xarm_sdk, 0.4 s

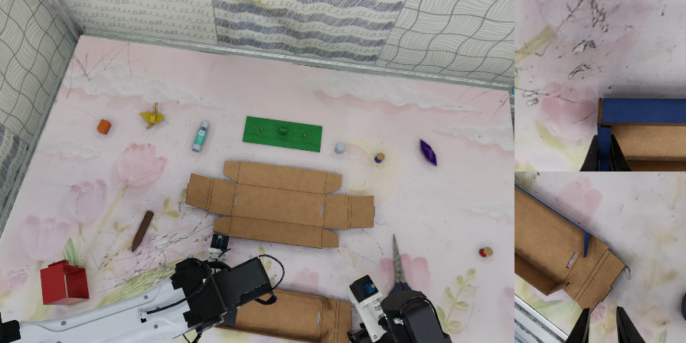R 137 -185 51, 16 31 -94, 54 -82 -19, 25. L 151 94 27, 2 5 -100, 0 -100 -5, 8. Camera 150 12 767, 35 4 -94, 15 -99 1
right.set_servo_cartesian([137.1, -184.6, 50.8, -168.8, -17.3, 29.7])
right.set_gripper_position(243)
left.set_servo_cartesian([151.1, 94.4, 27.4, -177.2, -1.0, -0.3])
left.set_gripper_position(82)

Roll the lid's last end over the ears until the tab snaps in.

right.set_servo_cartesian([142.2, -203.3, 42.3, -163.2, -15.5, -4.3])
right.set_gripper_position(238)
left.set_servo_cartesian([150.9, 94.6, 27.5, -177.2, -1.0, -0.2])
left.set_gripper_position(13)
